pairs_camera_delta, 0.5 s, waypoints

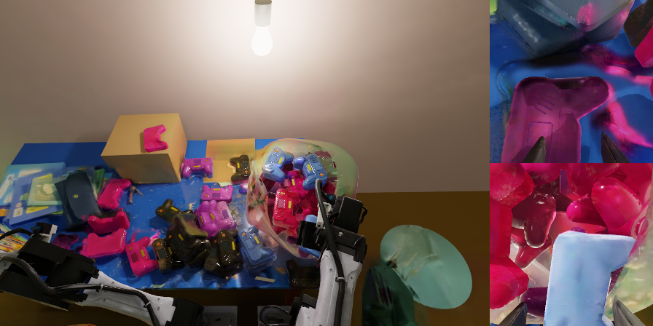R 190 202 735, -6 16 99, 97 22 3, 70. L -572 283 819, 11 -1 99, 99 3 -11, 45. Camera 817, -3 -64 -77

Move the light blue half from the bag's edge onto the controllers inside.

R: position x=+0 y=+13 z=+8 rotation rx=-2.3 ry=+0.6 rz=+1.1 grip=-1 | L: position x=-1 y=-1 z=+0 rotation rx=+0.0 ry=-0.1 rz=+0.1 grip=+1
